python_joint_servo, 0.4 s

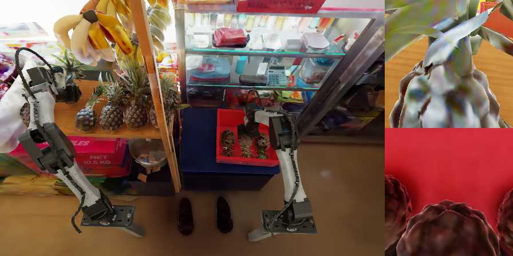R joints 10 156 112 -40 -1 11, 495 -281 485, 9 4 -99, -2 -100 -4, 80. L joints 29 113 105 -41 15 16, 481 591 841, 68 8 -73, 13 -99 2, 71. Camera -154 16 1555, 55 2 -84, 3 -100 0
right.servo_j([0.169, 2.730, 1.953, -0.693, -0.018, 0.196])
right.gripper.move(0.080)
left.servo_j([0.511, 1.966, 1.825, -0.715, 0.268, 0.277])
left.gripper.move(0.071)

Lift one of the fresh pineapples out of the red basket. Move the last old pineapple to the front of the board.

right.servo_j([0.176, 2.579, 1.881, -0.699, -0.068, 0.246])
right.gripper.move(0.040)
left.servo_j([0.558, 1.788, 1.735, -0.736, 0.340, 0.350])
left.gripper.move(0.031)
